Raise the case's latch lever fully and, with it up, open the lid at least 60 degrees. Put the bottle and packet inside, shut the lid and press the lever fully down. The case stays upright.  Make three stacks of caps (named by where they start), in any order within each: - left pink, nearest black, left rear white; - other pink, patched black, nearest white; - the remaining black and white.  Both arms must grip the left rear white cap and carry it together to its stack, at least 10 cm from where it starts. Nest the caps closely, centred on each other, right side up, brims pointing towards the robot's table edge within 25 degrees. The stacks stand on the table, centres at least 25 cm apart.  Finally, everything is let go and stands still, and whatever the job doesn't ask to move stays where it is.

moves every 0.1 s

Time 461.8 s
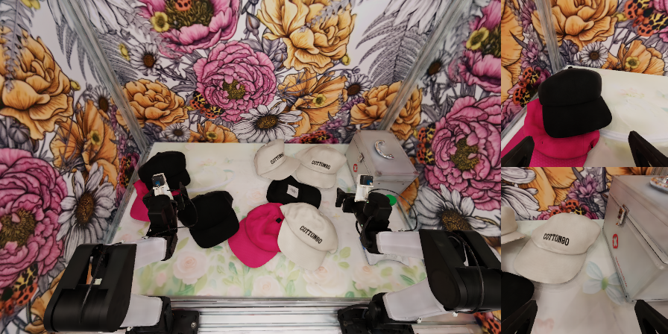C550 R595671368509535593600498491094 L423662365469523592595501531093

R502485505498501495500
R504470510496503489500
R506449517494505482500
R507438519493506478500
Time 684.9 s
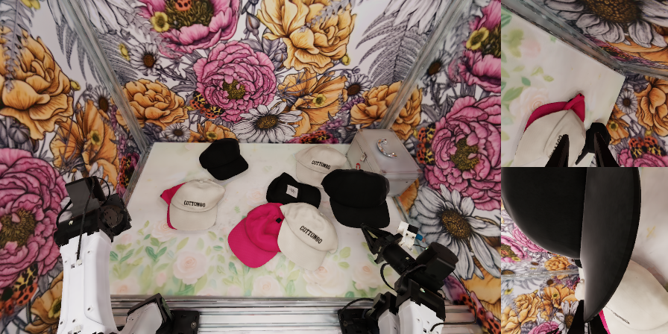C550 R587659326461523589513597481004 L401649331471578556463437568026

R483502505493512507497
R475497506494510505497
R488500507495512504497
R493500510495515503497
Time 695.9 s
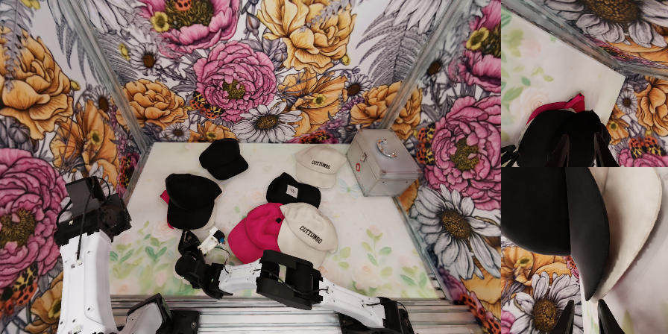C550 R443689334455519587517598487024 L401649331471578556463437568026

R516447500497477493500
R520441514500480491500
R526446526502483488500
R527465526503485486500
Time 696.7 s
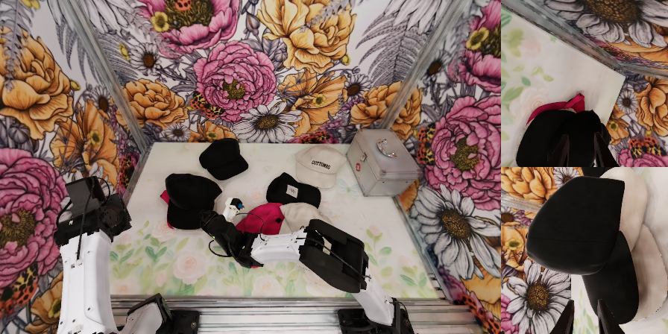C550 R460674346441535573543590493024 L401649331471578556463437568026

R525487515503488490500
R527487515503487489500
R535490519503486487500
R529488517503490491500
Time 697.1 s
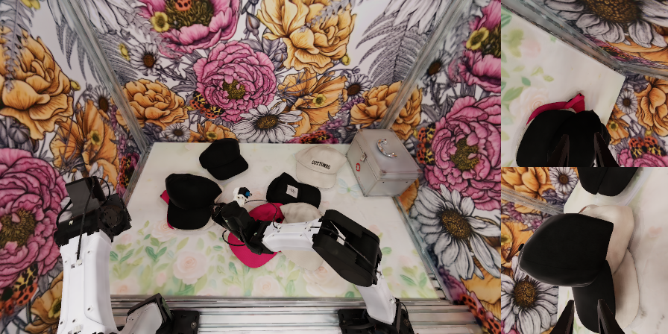C550 R467674351439540568553585497024 L401649331471578556463437568026

R529489517503489490500
R529491515503487489500
R534492516502486486500
R529490514502489490500
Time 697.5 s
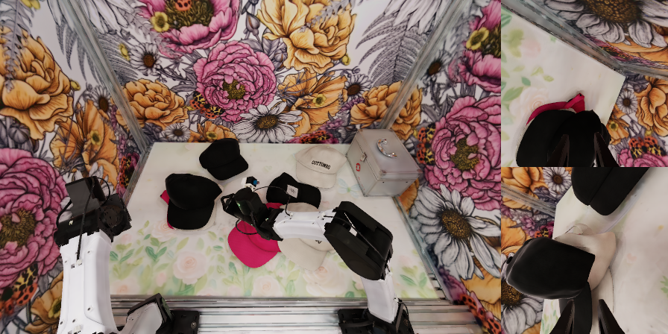C550 R477674360439547563563578503024 L401649331471578556463437568026

R530490514502489490500
R530490513503487489500
R535490516503486487500
R528486514503489491500
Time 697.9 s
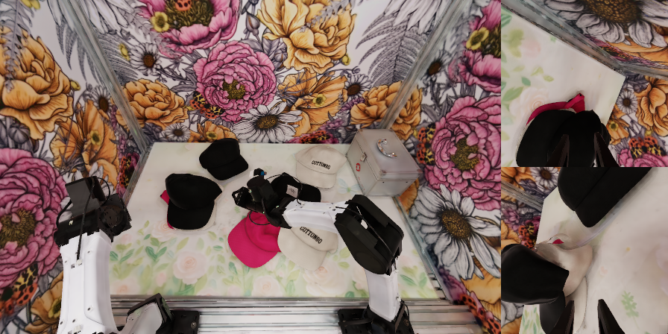C550 R487676366441556558572569508024 L401649331471578556463437568026

R528483516504488491500
R527481516504487491500
R531480519504485489500
R526480516504489492500
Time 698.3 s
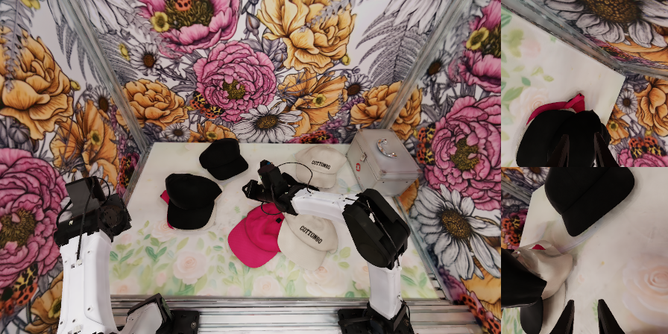C550 R496676373443562554579560514024 L401649331471578556463437568026

R527481516504488492500
R528485514504487490500
R532485518504486489500
R528488515503489491500
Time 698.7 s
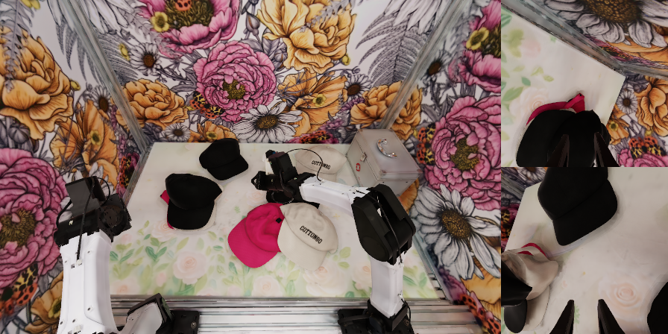C550 R505673380445566552583551523024 L401649331471578556463437568026

R530493514502489490500
R530500512500487488500
R534502517500486487500
R528505512499489490500
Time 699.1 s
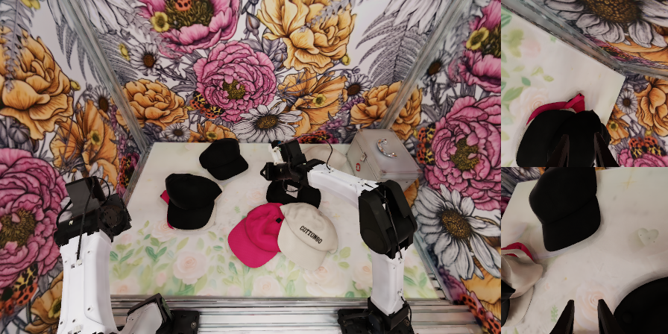C550 R514670388448570549586541531024 L401649331471578556463437568026

R531508511499489489500
R531509510498487487500
R534505517499486486500
R529504512499489490500
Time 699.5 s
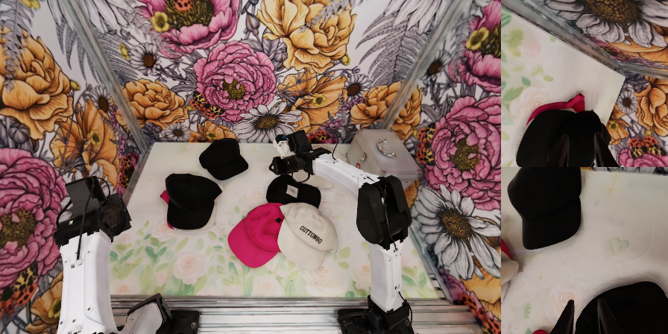C550 R523670395454576546587530539024 L401649331471578556463437568026

R532507510498489489500
R532510509498488488500
R534510515498487487500
R538519515498487486500
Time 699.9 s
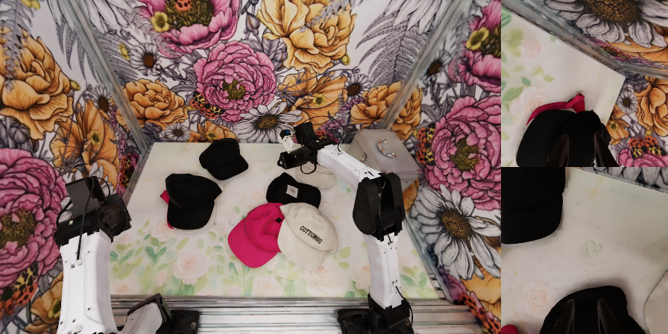C550 R532671401459580544587519547024 L401649331471578556463437568026

R536525512498487486500
R531530507497488486500
R523526503497490488500
R518521502498491491500
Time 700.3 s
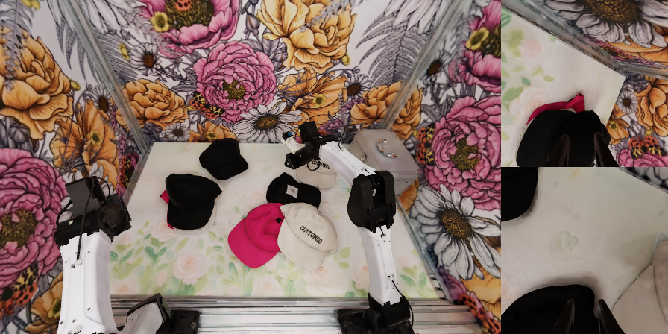C550 R540679405466586539583508555024 L401649331471578556463437568026

R516516502499493493500
R515513503500495495500
R514513503500496496500
R513511503499497496500
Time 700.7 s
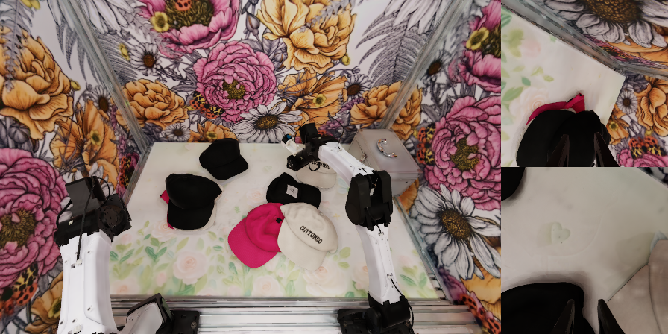C550 R543683406470588538581502559024 L401649331471578556463437568026

R511510503499497497500
R511510503499497497500
R512510501499497498500
R511509501
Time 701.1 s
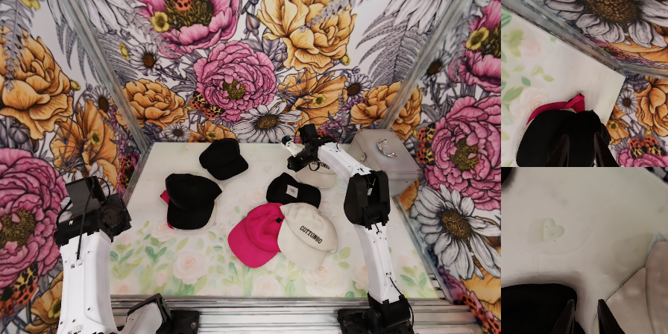C550 R544685408472588537579499561024 L401649331471578556463437568026

R510507500
R508505500
R506504500
R506504499
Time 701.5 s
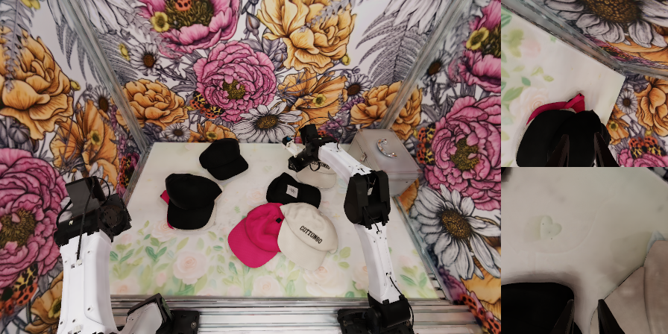C550 R545686408472588537579499562024 L401649331471578556463437568026

R506504499
R506504499
R505504499
R502504498
R499504497
